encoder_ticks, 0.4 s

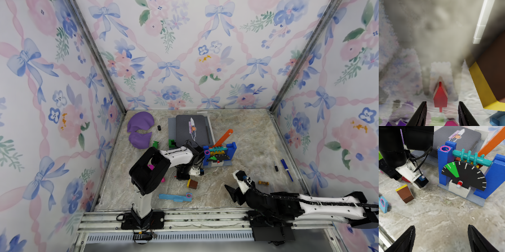R joints 84 32 22 -31 41 29, 130 -120 155, 71 49 -51, 57 -82 0, 68. L joints -45 109 66 -58 -10 44, 218 133 21, -2 27 -96, -100 -1 2, 39. Camera -116 85 900, 62 -1 -78, -1 -100 0
3005,2415,2300,1696,2517,2381,68,1538,3285,2795,1384,1930,2549,39

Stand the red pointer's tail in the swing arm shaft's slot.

3005,2415,2300,1696,2517,2381,68,1538,3284,2791,1393,1929,2549,40
